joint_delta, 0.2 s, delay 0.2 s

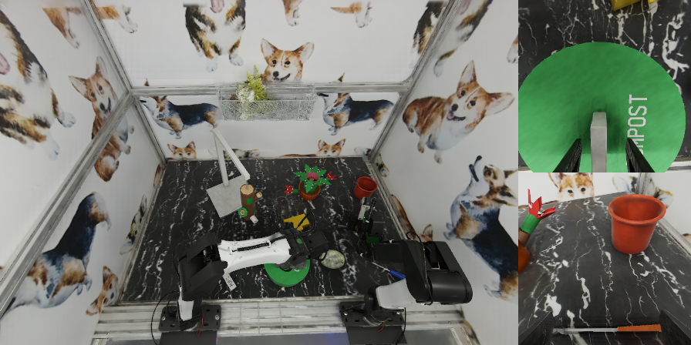R joints -5 84 17 40 7 6, 353 -351 68, 87 -19 -46, -23 -97 -3, 95. L joints -71 107 82 -59 -14 -67, 158 -33 91, 26 -2 -97, -6 -100 1, 41. Camera -129 70 893, 66 -1 -75, -2 -100 -1

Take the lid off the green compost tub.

L506500486515499507499
